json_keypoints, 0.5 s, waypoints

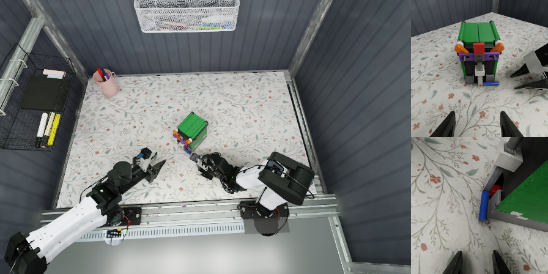R 219 -49 26, 60 55 -58, 79 -52 32, 33. L 196 117 133, 68 -65 -35, -69 -72 0, 47. Camera -146 -48 965, 46 -3 -89, -5 -100 0
{"right": {"points": [147.2, -115.5, 95.3, 197.7, -35.2, 17.3, 239.7, -62.8, 34.1]}, "left": {"points": [114.5, 194.4, 174.6, 172.8, 92.4, 132.8, 219.3, 141.3, 133.0]}}

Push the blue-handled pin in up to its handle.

{"right": {"points": [160.8, -104.2, 88.3, 218.9, -24.1, 17.0, 251.9, -47.5, 30.4]}, "left": {"points": [114.6, 194.4, 174.9, 172.5, 92.2, 133.0, 219.6, 141.3, 133.3]}}
